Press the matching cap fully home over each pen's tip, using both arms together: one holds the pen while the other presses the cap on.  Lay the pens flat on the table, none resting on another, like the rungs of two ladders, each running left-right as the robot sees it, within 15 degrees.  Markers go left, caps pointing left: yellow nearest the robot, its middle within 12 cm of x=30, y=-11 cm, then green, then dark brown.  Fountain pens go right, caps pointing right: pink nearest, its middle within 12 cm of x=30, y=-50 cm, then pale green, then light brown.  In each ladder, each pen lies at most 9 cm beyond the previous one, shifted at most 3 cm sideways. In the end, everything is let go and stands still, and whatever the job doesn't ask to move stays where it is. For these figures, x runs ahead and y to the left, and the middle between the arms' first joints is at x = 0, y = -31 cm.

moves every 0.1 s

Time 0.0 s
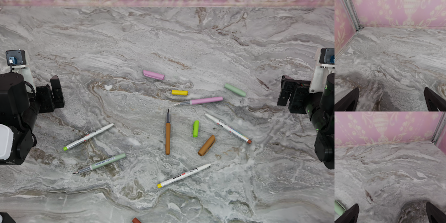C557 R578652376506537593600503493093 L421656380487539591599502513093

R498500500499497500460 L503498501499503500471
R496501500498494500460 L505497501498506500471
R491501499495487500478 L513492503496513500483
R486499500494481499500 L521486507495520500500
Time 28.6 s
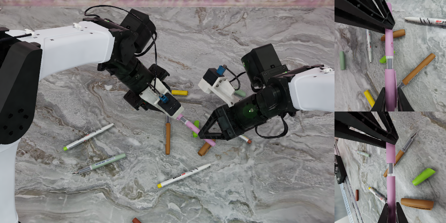C557 R517660344427569498557562555010 L502660359558580485433537435016

R497496505503500501491 L513499485498501499490
R496495506504500502491 L513499484498502499490
R494491512507499503491 L512498482496503498490
R492487518510499505491 L513496479495505496490
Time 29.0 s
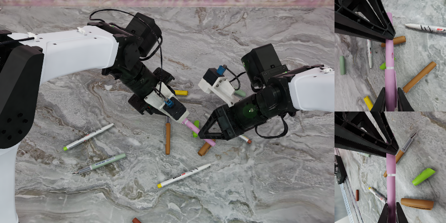C557 R517660344427569498557562554010 L504660357559580485434537435016

R489483523513499506491 L517494473492506495490
R486478528517499508491 L520493467490508493490
R483473533520499510491 L523491461488509492490
R481468539523499511491 L526489456487510490490
R479463544526499513491 L530486451485511489490
R477457549529499514491 L532484445483513487490
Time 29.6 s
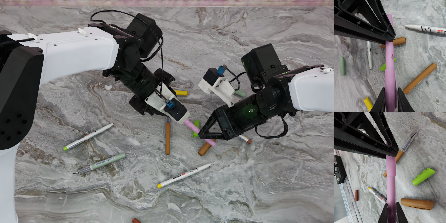C557 R517660344427569498557562555010 L504660357559580486434537435016

R477458548529499514491 L531484447483513488490
R477458548529498514491 L530484447483513488490
R479463543526499513491 L527487453485511489490
R482468538522499511491 L524489460487510491490
R484473533519499509491 L521491465489509492490
R487478528516499508491 L518493471491507494490
R490483522513500506491 L514494477493506495490
R492487518510500505491 L511496483495505497490
R492487517510500505491 L511496483495505497490
R494490513508500504491 L509497487496504498490
R496492510506500503491 L507498490498503499490
R497494507504500502491 L505499493498502499490
R497495506504500502491 L504499494499502500490
R498496505503500501491 L502499495
R499497503502500501491 L500500498499501501490
R499498502 L498500500
R500499500500500500491 L497500502500501501490
L497500502
L497500502
L498501501
L498501501
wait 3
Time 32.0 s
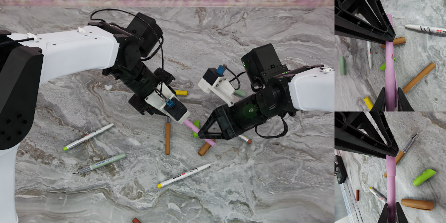C557 R517660344427568498556562555010 L504660357558580485433536435016

hold
hold
hold
hold
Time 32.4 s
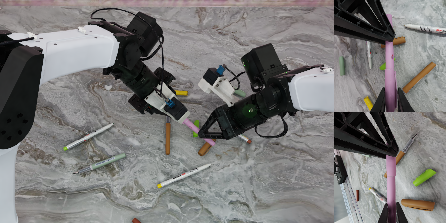C557 R517660344427568498556562555010 L504660357558580485433536435016

hold
L500501499500500500522
R501501499 L499501499499499500522
R502501498 L497498499499498500519
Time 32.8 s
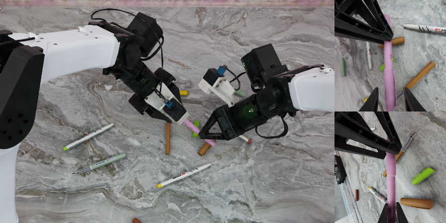C557 R517660344428569498557561554010 L504660357558580485432537437037

R502499498 L495494500498497500500
R505498495501502500491 L488485501498494501500
R509497492502505500491 L482476501498490501500
R514495493503513498491 L482474498498483501500
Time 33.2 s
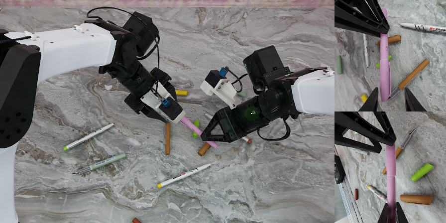C557 R519660342429570500560560553010 L501659357557581485433535434037

R516493497504520497491 L484473493499476502500
R516490505505525496491 L489483487498472503500
R516488511506527496491 L493492488498468504500
R516489513505529495491 L497496489499467503500
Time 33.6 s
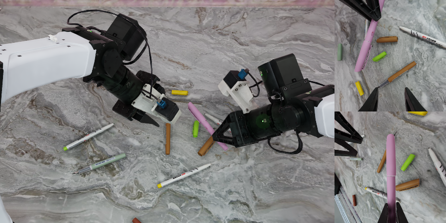C557 R525656341435574518573554541010 L496655350556583494447530421037

R516490512504529495491 L499497490499466503500
R517492512503530494491 L499493493500464502519
R519493512503530494491 L498491495501463501519
R520497512503531494491 L497490495501463501511
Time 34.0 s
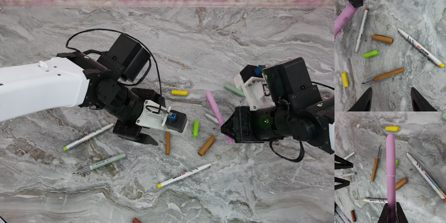C557 R529652343447577537585547523010 L495656343551586505467525409055

R522501510502531493491 L497491495501463500500
R524504509500531493491 L497491495501462500500
R525504509500531493491 L496492494501462499500
R525504509500532493491 L495491494501462498500
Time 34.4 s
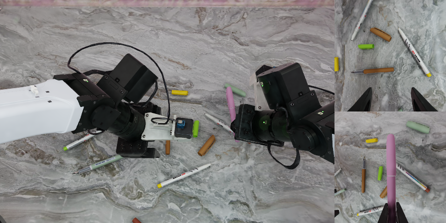C557 R535653345465581548592540499010 L494656336544588516491522403056

R524502509501532493491 L495491495501461498500
R524499509501532493491 L495491495501461497500
R524497511502532493491 L494491494500461497500
R523496513502532493491 L491493492500461497500
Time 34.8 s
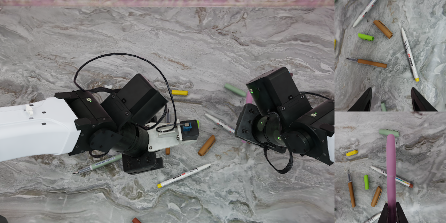C557 R541654345486584553591532473010 L494655331537590525517520404056

R523498513501532493491 L490493490500461497500
R524501511500532493491 L490494489500461497500
R525503509500532493491 L489494489500461497500
R525506508500532493491 L488494490500460497500
